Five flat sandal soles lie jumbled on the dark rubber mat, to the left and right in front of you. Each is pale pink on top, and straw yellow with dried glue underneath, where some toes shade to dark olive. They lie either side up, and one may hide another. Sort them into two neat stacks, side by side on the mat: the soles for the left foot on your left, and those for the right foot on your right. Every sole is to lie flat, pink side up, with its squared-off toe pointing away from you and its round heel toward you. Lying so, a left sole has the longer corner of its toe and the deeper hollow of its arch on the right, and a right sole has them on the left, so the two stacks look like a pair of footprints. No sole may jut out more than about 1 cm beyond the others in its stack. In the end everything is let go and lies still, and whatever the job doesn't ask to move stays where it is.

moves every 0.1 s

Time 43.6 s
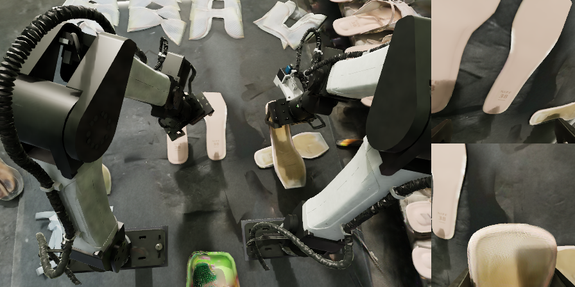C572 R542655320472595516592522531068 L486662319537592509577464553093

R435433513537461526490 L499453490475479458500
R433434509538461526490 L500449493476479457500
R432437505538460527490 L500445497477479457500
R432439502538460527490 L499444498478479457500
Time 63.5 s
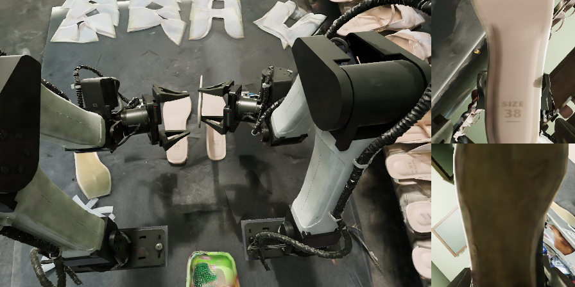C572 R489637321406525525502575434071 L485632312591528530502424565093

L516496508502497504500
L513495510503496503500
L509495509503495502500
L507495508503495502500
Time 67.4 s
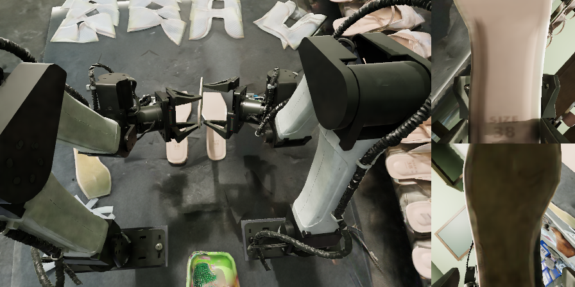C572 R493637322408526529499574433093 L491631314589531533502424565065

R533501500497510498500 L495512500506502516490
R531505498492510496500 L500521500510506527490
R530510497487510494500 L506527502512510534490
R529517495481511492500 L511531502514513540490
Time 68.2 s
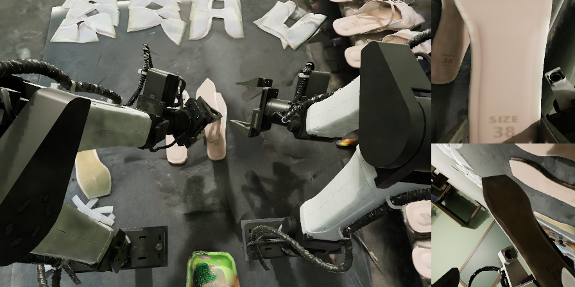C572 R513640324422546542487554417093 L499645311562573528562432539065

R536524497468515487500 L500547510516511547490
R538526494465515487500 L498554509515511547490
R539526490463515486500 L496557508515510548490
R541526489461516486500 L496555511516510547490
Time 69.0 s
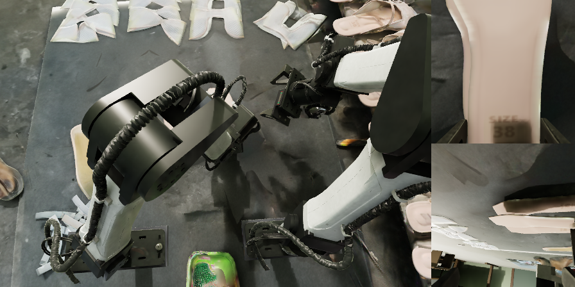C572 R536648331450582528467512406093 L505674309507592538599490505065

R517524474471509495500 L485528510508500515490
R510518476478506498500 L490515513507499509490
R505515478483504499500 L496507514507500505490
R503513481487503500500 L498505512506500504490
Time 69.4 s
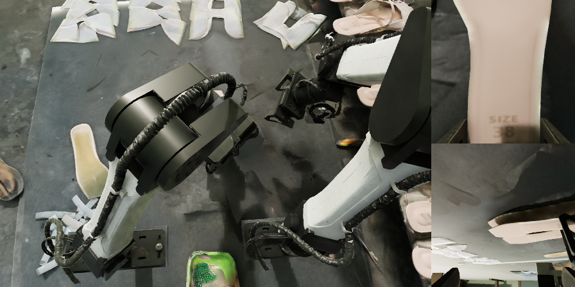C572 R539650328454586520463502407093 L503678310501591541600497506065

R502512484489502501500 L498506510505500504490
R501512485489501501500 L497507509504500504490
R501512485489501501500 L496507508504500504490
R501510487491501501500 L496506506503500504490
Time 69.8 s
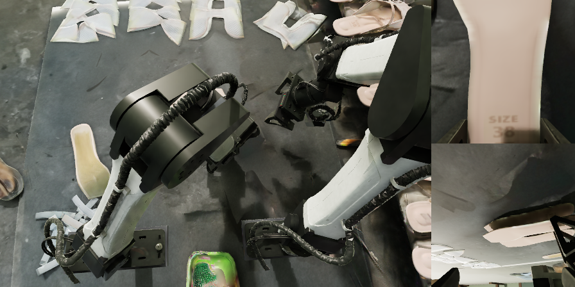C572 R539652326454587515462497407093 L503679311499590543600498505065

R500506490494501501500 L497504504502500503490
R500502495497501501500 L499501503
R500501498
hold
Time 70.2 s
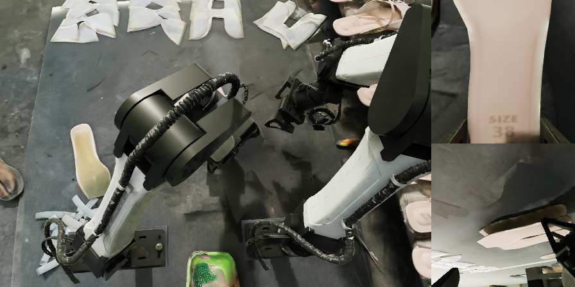C572 R539653324454588512462493408093 L502679312498589545600500505065

hold
hold
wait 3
L499507498500500502490
L499513497500500504490
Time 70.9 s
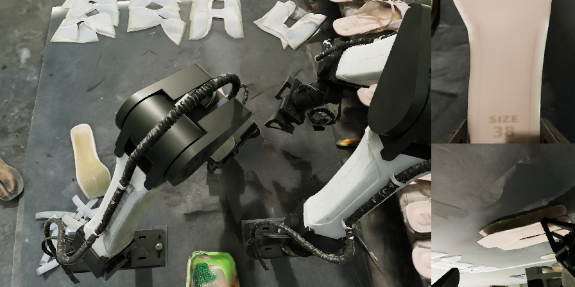C572 R539653324453588512462492408093 L502680312497590544600501505065

L499514497500500503490
L500510498
L500504501
L501502503
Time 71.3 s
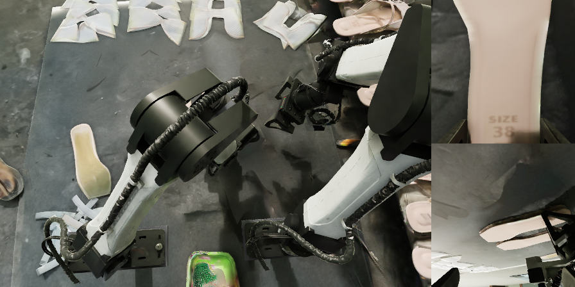C572 R539653324453588512462492408093 L502684311495590544600504504065

L501502502
L500502501
hold
hold
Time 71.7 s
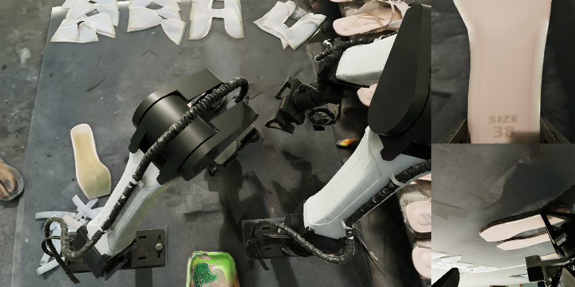C572 R539653324453588512462492408093 L502684311495590544600503504065

hold
hold
hold
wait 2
L499500499500500500530
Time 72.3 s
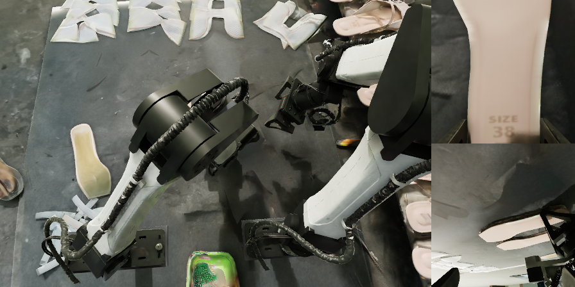C572 R539653324453588512461492408093 L502684312495589545600503505069

L500500499500500500530
L499500499500500500520
L499501498
L499501498
L498501498
L499496498
L499491498
L497479498
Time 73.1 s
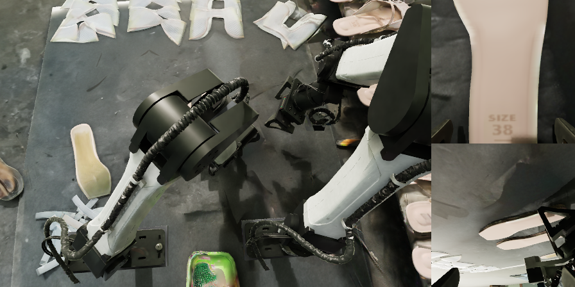C572 R539653324453588512462492408093 L502684312495589545600503505093

L495466498
L483460498497498500500
L471460500496497499500
L448474497492496499500
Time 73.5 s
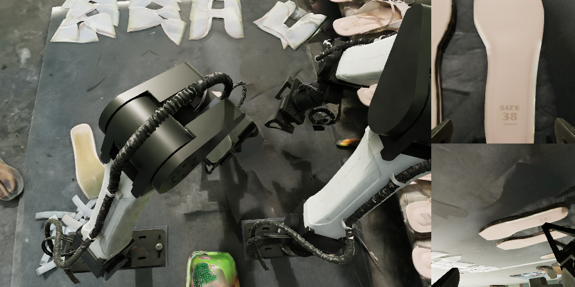C572 R539653324453588512462492408093 L498674313495588547600501508093

L430488493488495499500
L426495490486496498500
L434495491487498496500
L443492493489501494500
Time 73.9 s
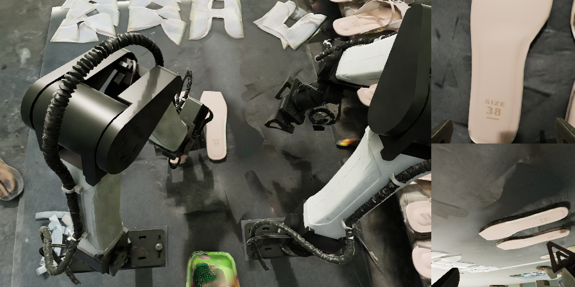C572 R539653324453588512462492408093 L470674311488593534598505521093

L448492495490502493500
L450492494490503493500
L451493494490503493500
L450494492490503493500
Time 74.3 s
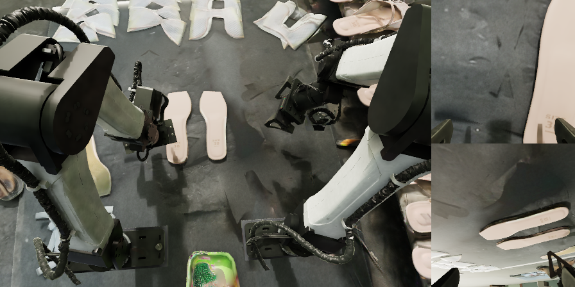C572 R539653324453588512462493408093 L450673311488596526596504528093

L450494491490503493500
L449494494491503493500
L448493498491503492500
L443494498491503492500
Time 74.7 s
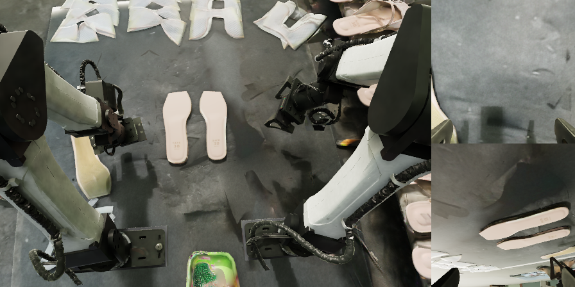C572 R539653324453588512462493408093 L428672310488598518594505534093

L441497494489502491500
L441503487487502490500
L443505483485502489500
L454508483486502489500
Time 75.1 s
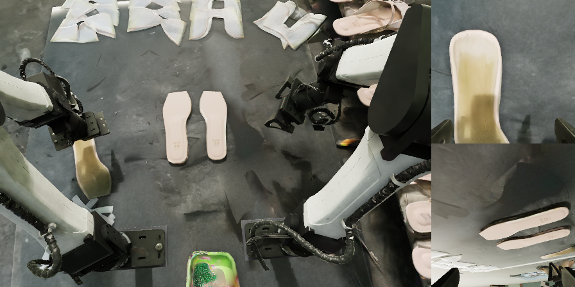C572 R539653324453588512461493408093 L403673311488599510591507540093

L465510484488502488500
L486512484490504489500
L500512484492504489500
L510507486495504490500
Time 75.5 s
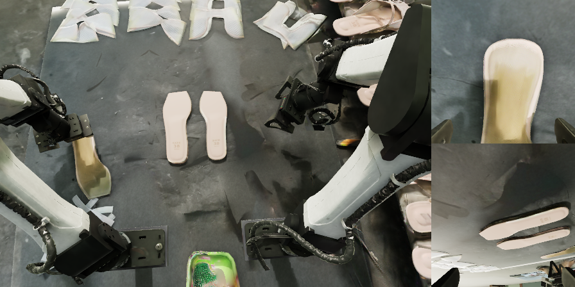C572 R539653324453588512461493408093 L394676309491600502592507540093

L510503491497503492500
L508500494498502493500
L508500494499501493500
L508499494499501493500
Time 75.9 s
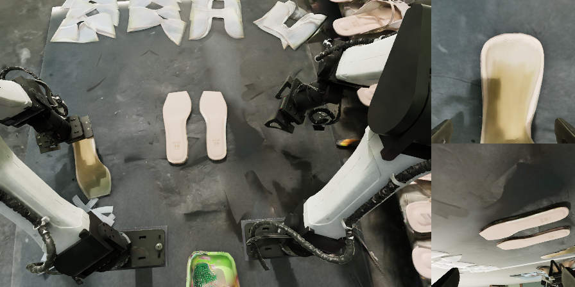C572 R539653324453588512461493408093 L394677309492600501592507539093

L508500494499501493500
L507499495499501493500
L506499498499501495500
L504499500500501497500
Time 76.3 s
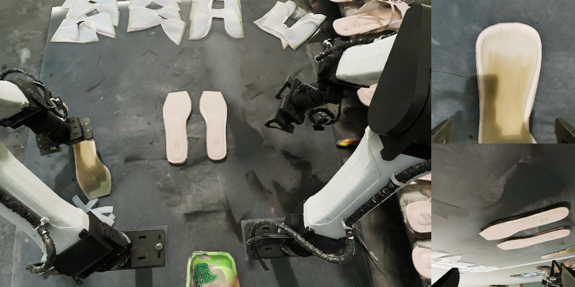C572 R539653324453588512461493408093 L396677307497600500593503538093

L503500500
hold
hold
hold
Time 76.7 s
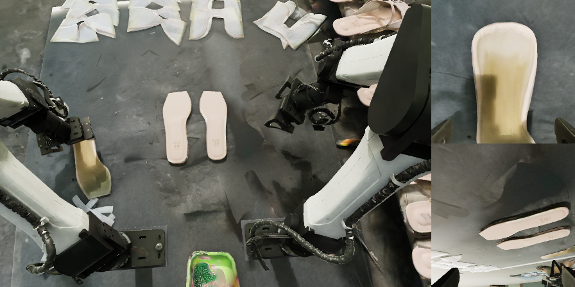C572 R539653324453588512461493408093 L396677307498600500593501537093

hold
L500506499
L501512497
L501518497
L501522498
L499521500
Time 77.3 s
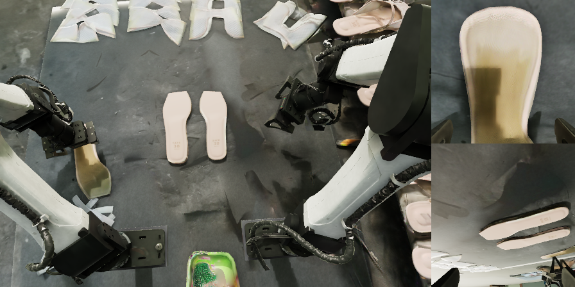C572 R539653324453588512461493408093 L398682305500600498593501537093

L497518502502500502500
L497514503503499503500
L497511503503499503500
L496508505503500503500
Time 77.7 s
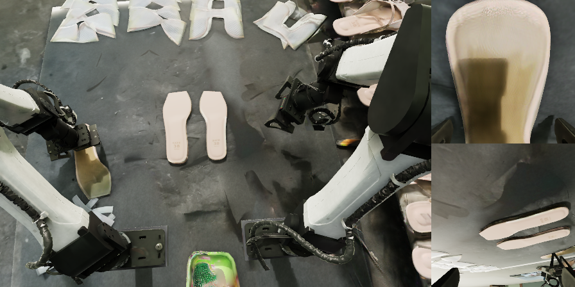C572 R539653324453588512461493408093 L398685305500600498593501537093

L496507504503500503500
L497507502502499502500
L497506503502499502500
L497504503502499502500
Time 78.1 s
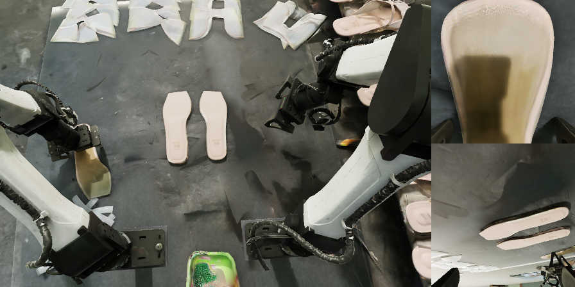C572 R539653324453588512461493408093 L398687305500600498593501537093

L497503503502500502500
L496503504503500503500
L496502504503499503500
L497502503
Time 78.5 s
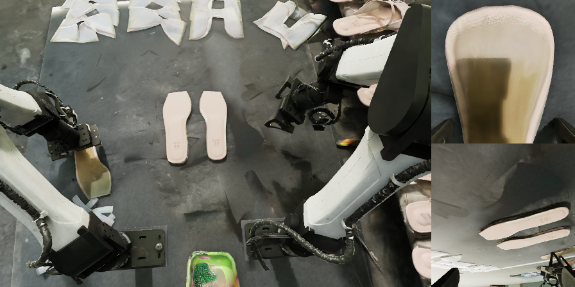C572 R539653324453588512461493408093 L397687306499600500593501537093

L499502500
L500502499
L501502497
L501502497
L501502497
L501502497
L501502497
L501502497
L501502497
L501502497
R497497500501499501500 L501502497499500500467
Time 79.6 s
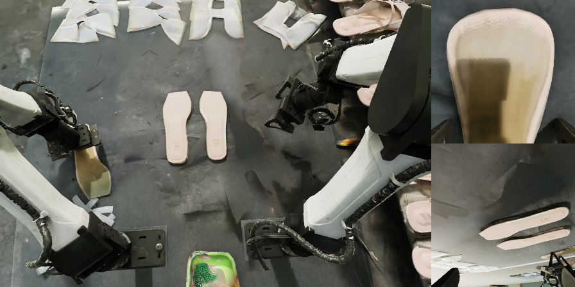C572 R539653324453588513461493408093 L397687306499600501593501537085

R494495499502498503500 L501502497499500500467
R487488498504495508500 L500501498499500501483
R480482497506493512500 L499501497498500501486
R471474495510489518500 L499496497498500501486
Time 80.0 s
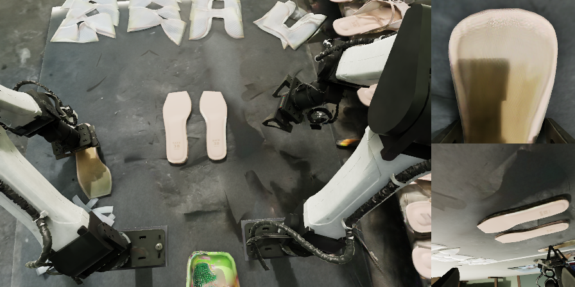C572 R536651325447584514464493407093 L398687306500600501593500537075

R465467492512486522500 L499490497498500501487
R460461489513484525500 L499476498
R456457485513484527500 L499463498
R455454484514484528500 L507448501503505500490
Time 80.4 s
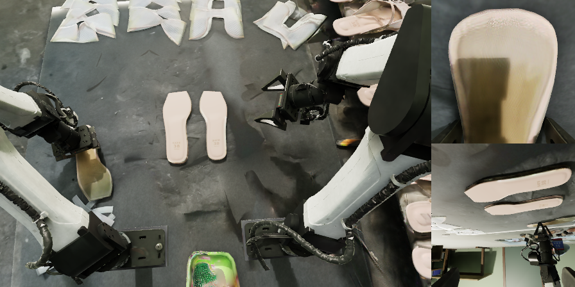C572 R528644325428568516476498403093 L399685304500600500593500537075

R453453483514483529500 L513436507508509498490
R452452483514483529500 L529434512516518495490
R453452483514483529500 L544438515521526490490
R455454485512484527500 L560443516525533486490
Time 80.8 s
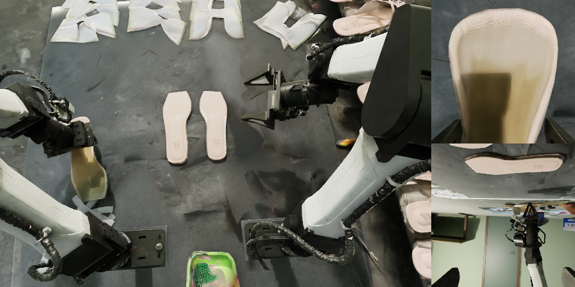C572 R515633322412546511491507401093 L406669304504599511597493524075

R458457487511485525500 L565444522529537485490
R463464490508487520500 L566443525532539485490
R468472490505489516500 L566441528534539485490
R476480490501492511500 L567442527535539484490
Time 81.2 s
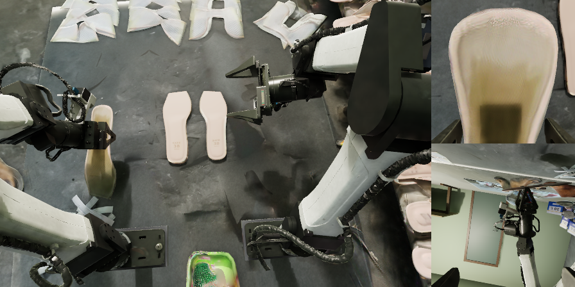C572 R505625321405530502503517401093 L424657307524592529597479487075

R482485492500495508500 L569442525536540484490
R489489493498497506500 L571445522536540483490
R492491494498498504500 L572447520536539483490
R494492495498498504500 L572450519536539482490
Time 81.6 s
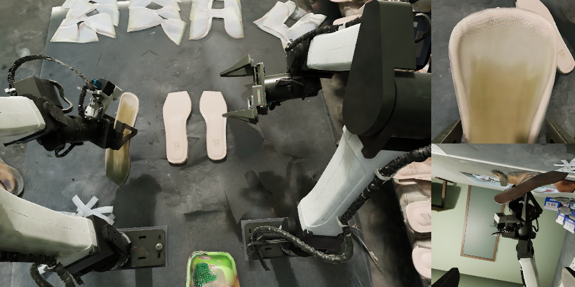C572 R502623320404528500505518402093 L443647311550578538581474448075

R494493495498499503500 L571451518537539482490
R494493495498499503500 L570451519538539481490
R494493495498499503500 L569454517539538481490
R495494495498499503500 L569457516538538480490
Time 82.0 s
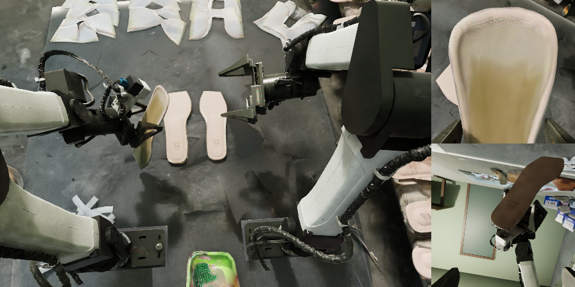C572 R501623320403526499506517402093 L464640313574559533552483416075

R498495496 L567457516537538479490
R499497497 L563455518537536479490
R500498498 L560453518537534479490
L547457513531527482490
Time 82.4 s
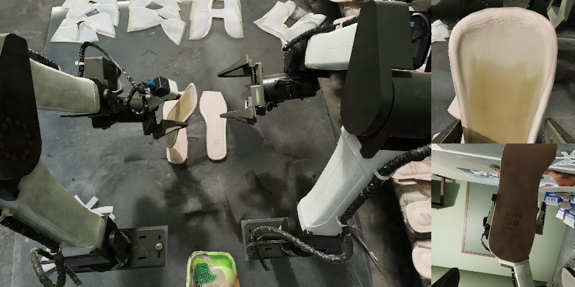C572 R501622319403524499505516401093 L482635317590540518518502402075

L535463509524521484490
L520468507517514487490
L512473505511509489490
L509476502507506490490
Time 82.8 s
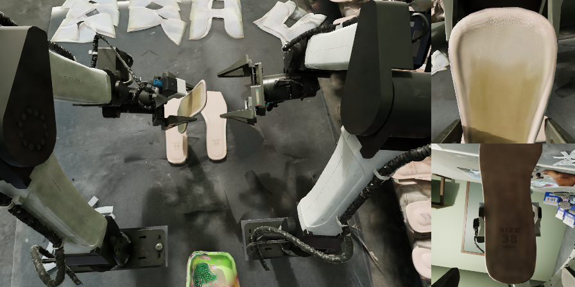C572 R501622319403524498506516401093 L487632319594533512507517402075

L508478499504505491490
L508479499503505491490
L508480499503504492490
L507481500502504493490
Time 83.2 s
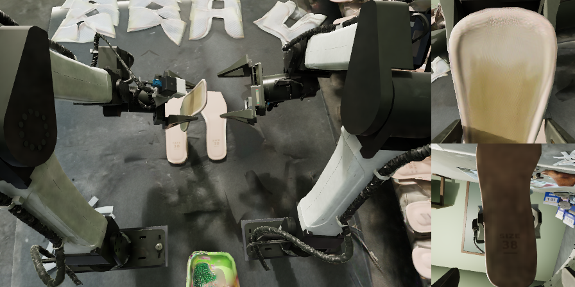C572 R501622319403524498506516401093 L488630319595530511505519402075

L504485500501503494490
L502488500501501496490
L501493499
L500497498
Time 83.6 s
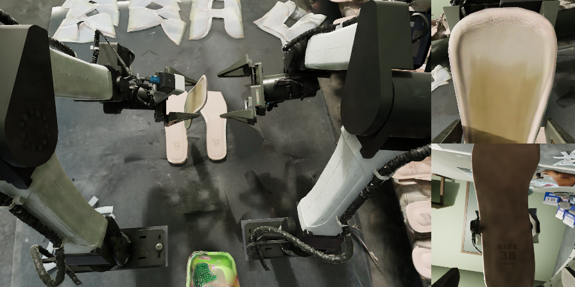C572 R501622319403524498506516401093 L489627319596525509504520402075

L500498498
hold
hold
hold
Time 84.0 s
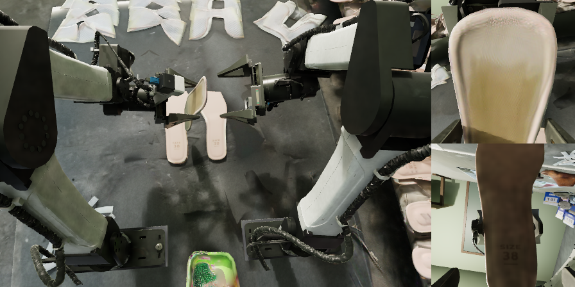C572 R501622319403524498506516401093 L489627318596525509505518402075

L499498502
L499499502
hold
hold
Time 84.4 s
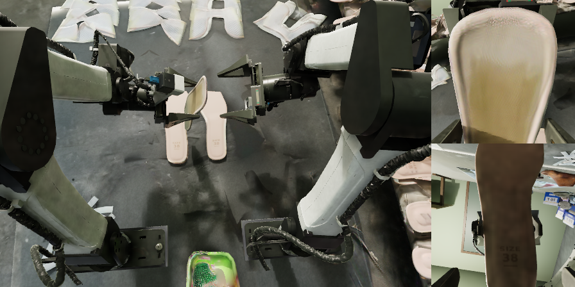C572 R501622319403524498506516401093 L489626319596525509505518402075

hold
hold
R493499498501499500500
R485498497
R479496497
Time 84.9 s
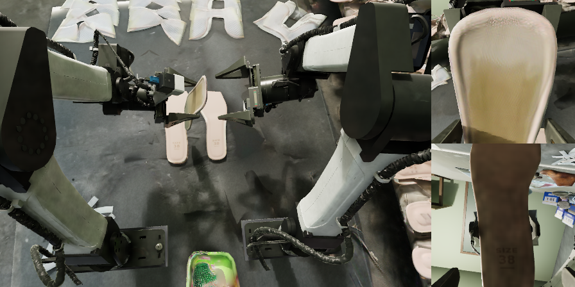C572 R499621317403525497507515401093 L489626319596525509505519402075

R477494500
R481494505
R483495508
R486496508
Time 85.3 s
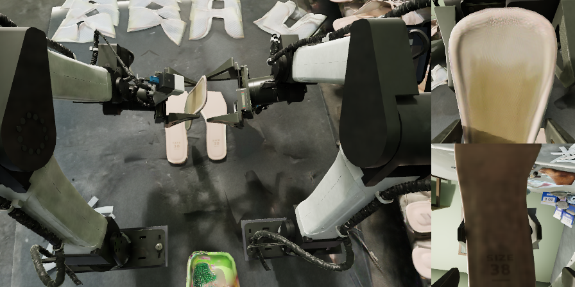C572 R493620316403525496508515401093 L489626319596525509505519402075

R488496508
R491496508503501501500
R493496507503501501500
R495497506503500501500
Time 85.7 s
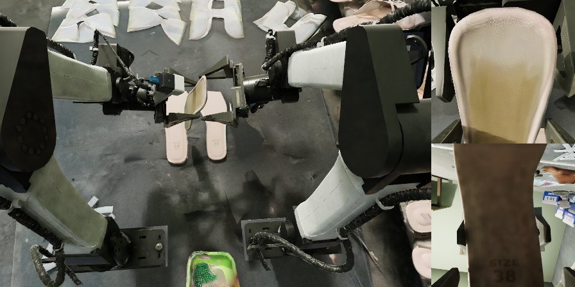C572 R490619316403525497507514401093 L489626319596525509505519402075

R497498505503500501500
R498498505504500501500
R498498505504500501500
R498498505504500501500
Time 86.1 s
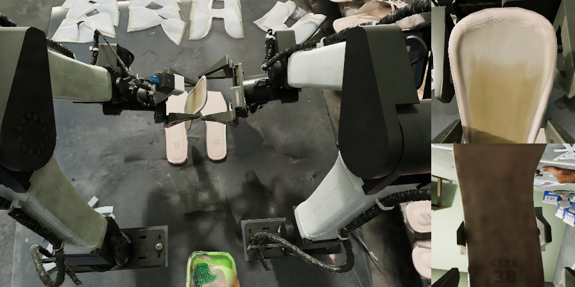C572 R490619317403525497507514401093 L489626319596525509505519402075

R498498504503500501500
R498499502
hold
hold
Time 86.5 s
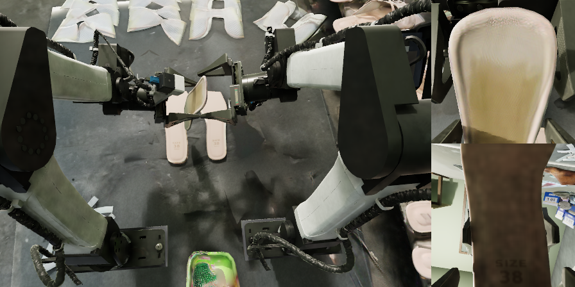C572 R490619318403525498506517402093 L489627319596525509505519402075

hold
hold
R500499499500500500460
R500499499500500500460
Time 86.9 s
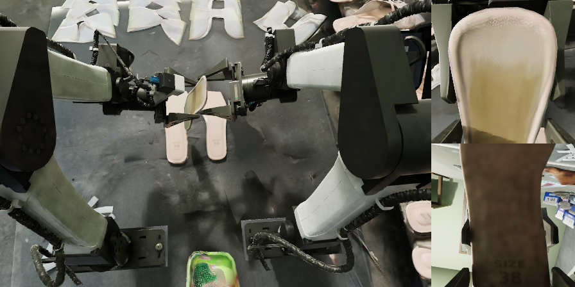C572 R490619317403525498506516402071 L489627319596525509505519402075

R500499500500500500480
R500499500500500500485
R500499500500500500486
R500499500500500500486
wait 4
L500501500500500500520
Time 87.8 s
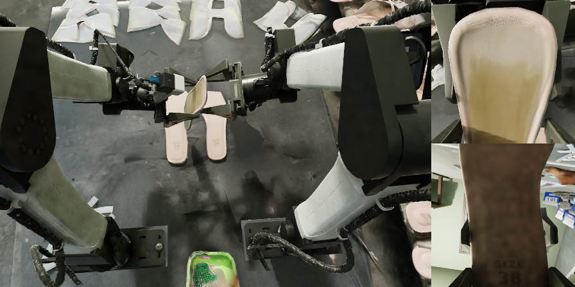C572 R490619317403524498506517402069 L489626319596525510505519402077

L500501500500501500520
L500501500499500500514
hold
hold
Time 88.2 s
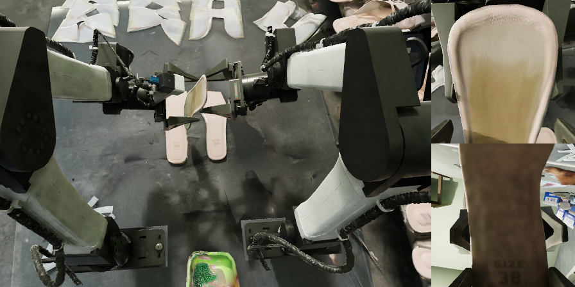C572 R490619318403524498506517402069 L489626319596525510504520402093

hold
L497500499
L495500499499499500500
R503502500501500499490 L488498498498497500500
R505503500501500498490 L481496497498495500500
R505505500507498493490 L471497496496492501500
